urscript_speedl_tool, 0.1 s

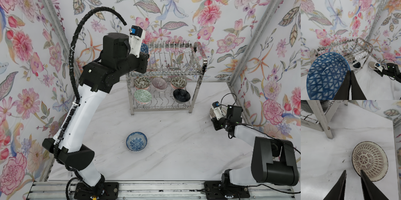R 383 792 526, -6 72 70, 94 -20 29, 32. L -14 369 536, 52 29 80, 85 -9 -52, 5. Camera 870, 0 76 65, 100 0 0

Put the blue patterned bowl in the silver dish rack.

speedl(in_tool([-0.050, -0.023, 0.103, 0.09, -0.16, -0.02]), a=5) # right
rq_move(166) # right
speedl(in_tool([0.013, -0.110, 0.202, 0.04, 0.12, -0.03]), a=5) # left
rq_move(255) # left
